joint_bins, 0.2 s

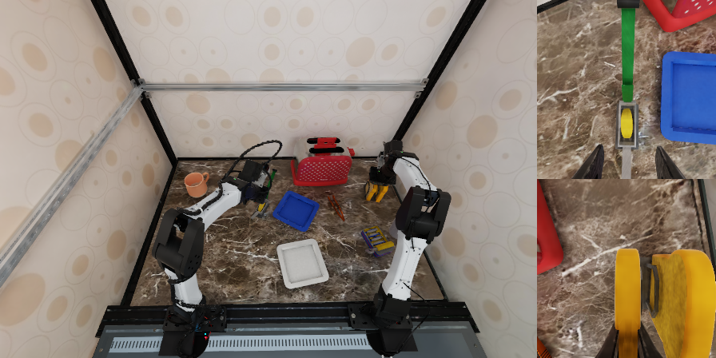R joints -12 127 112 -54 1 1, 503 -421 103, 34 -8 -94, -24 -97 0, 14. L joints -26 104 80 -30 1 0, 422 92 140, 51 -27 -81, -46 -89 1, 45. Camera -121 66 879, 64 -1 -77, -1 -100 0

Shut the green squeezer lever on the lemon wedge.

128 128 128 128 128 128 13 128 160 185 114 128 128 124
